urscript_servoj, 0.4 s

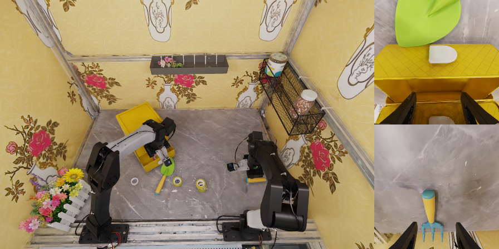R joints -9 81 55 -60 7 -99, 238 -363 84, 5 -13 -99, 100 0 5, 51. L joints -36 119 100 -67 -16 111, 364 104 88, 20 19 -96, -57 82 4, 63. Camera -131 -62 885, 65 0 -76, -1 -100 -2
servoj([-0.1568, 1.4110, 0.9649, -1.0466, 0.1141, -1.7279]) # right
rq_move(111) # right
servoj([-0.6228, 2.0782, 1.7371, -1.1691, -0.2725, 1.9369]) # left
rq_move(76) # left

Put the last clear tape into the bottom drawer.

servoj([-0.1572, 1.4162, 0.9698, -1.0983, 0.1301, -1.7372]) # right
rq_move(114) # right
servoj([-0.6463, 1.7864, 1.4623, -1.1792, -0.2356, 1.8491]) # left
rq_move(78) # left
